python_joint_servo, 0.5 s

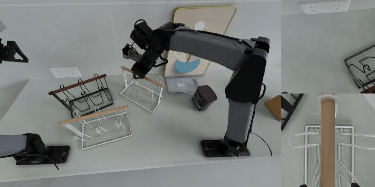R joints 49 119 115 -60 -2 -8, 324 -18 175, 25 35 -90, 83 -55 1, 48. L joints 13 76 99 -85 7 12, 272 447 311, 46 1 -89, 0 -100 -1, 92. Camera -87 -14 568, 59 -2 -81, -4 -100 0
right.servo_j([0.852, 2.070, 2.003, -1.050, -0.036, -0.134])
right.gripper.move(0.048)
left.servo_j([0.230, 1.329, 1.726, -1.482, 0.115, 0.203])
left.gripper.move(0.092)

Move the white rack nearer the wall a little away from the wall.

right.servo_j([0.852, 2.069, 1.974, -1.015, -0.032, -0.135])
